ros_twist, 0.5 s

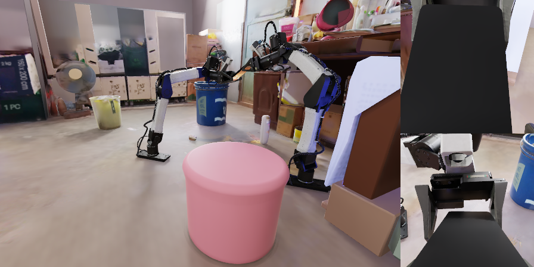R 229 -81 495, 35 88 -33, 93 -37 -1, 74. L 247 -14 443, -32 -94 -9, -95 33 -1, 93. Camera -900 -239 512, 88 34 -32, 36 -93 0

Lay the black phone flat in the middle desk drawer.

right_twist: {linear: {x: -0.022, y: -0.127, z: 0.138}, angular: {x: 0.27, y: -0.17, z: -0.16}}
right_gripper: {position: 0.033}
left_twist: {linear: {x: 0.076, y: 0.144, z: -0.102}, angular: {x: 0.24, y: -0.11, z: 0.26}}
left_gripper: {position: 0.070}
